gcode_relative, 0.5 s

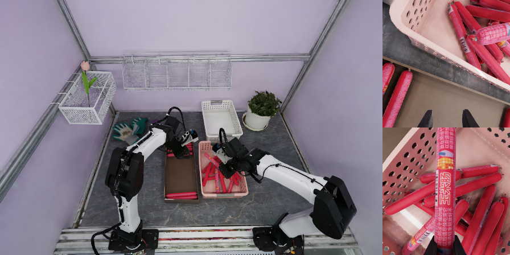R 267 -86 99, 29 32 -90, 65 -76 -6, 16. L 350 76 93, 0 -55 -83, -88 -39 26, 32. Camera -113 67 870, 64 -1 -77, -2 -100 0

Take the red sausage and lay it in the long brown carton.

T1 G91 G1 X6.4 Y23.3 Z26.3 A11.9 B1.2 C-13.6 S10.4
T2 G91 G1 X-29.3 Y-17.1 Z27.3 A-6.9 B6.1 C10.8 S31.8
